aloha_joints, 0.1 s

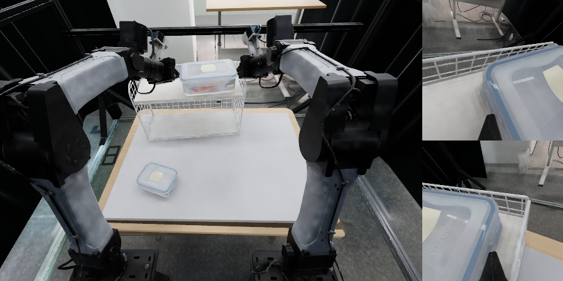R joints 4 114 106 -29 -28 -1, 551 -117 258, 67 52 -53, 44 -85 -28, 0. L joints -7 109 99 -26 22 -9, 535 100 256, 70 -46 -55, -32 -88 34, 0. Camera -55 -34 585, 65 2 -76, 1 -100 -2
[-0.120, 1.909, 1.729, -0.449, 0.389, -0.155, 0.00, 0.061, 1.997, 1.846, -0.507, -0.496, -0.025, 0.00]

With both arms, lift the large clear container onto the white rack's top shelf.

[-0.142, 1.916, 1.687, -0.371, 0.519, -0.132, 0.00, 0.105, 2.007, 1.831, -0.438, -0.537, -0.017, 0.00]
